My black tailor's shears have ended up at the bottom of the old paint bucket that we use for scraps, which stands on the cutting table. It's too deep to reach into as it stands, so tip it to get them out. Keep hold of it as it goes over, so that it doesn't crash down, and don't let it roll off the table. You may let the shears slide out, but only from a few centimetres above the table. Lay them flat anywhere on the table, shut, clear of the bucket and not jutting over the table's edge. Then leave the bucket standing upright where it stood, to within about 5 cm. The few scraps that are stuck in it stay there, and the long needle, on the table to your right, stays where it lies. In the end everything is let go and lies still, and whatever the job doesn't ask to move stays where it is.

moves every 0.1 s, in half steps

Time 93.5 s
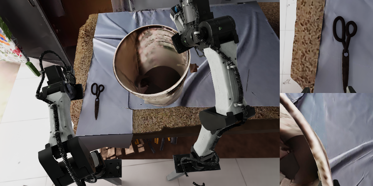C558 R543611381497572569590472533011 L425668355492584553599500514042

R621508484491552509490
R619510484489550509490
R621508482489548509490
R595498478494536504490
R586494475496530502490
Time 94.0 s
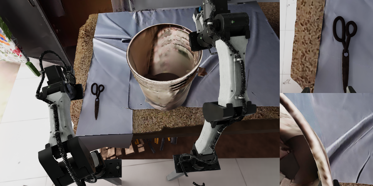C558 R560619384503581559598487512011 L425668355492584553599500514042

R578488473500526498490
R576486474500524498490
R572482472500524498490
R564478473502520496490
R556474471505516494490
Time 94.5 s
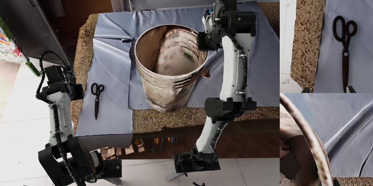C558 R568623385502585553600495505011 L425668355492585553599500514042

R552470470507514491490
R548468470507512491490
R546470472507512491490
R546472476507512491490
R544472476507512493490
